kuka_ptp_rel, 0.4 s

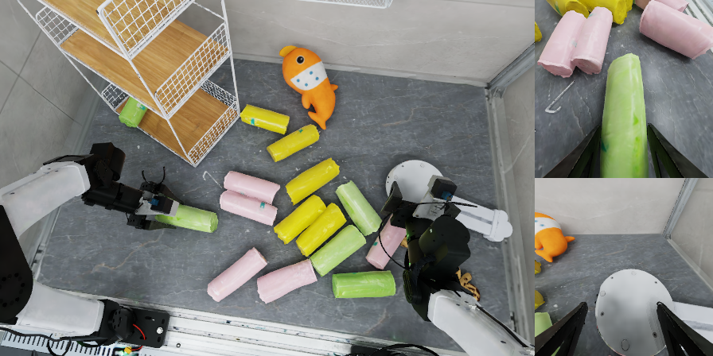R joints 2 87 20 44 7 2, 378 -309 84, 92 -9 -39, -9 -100 1, 88. L joints 12 104 53 -54 43 113, 254 240 35, -4 -72 -70, -100 8 -2, 56. Camera 150 -3 723, 31 5 -95, 15 -99 0

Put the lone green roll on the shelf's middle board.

L: PTP_REL {A1 -0.88, A2 -3.00, A3 1.83, A4 -4.26, A5 0.43, A6 -1.14}
L: GRIP(39.2)
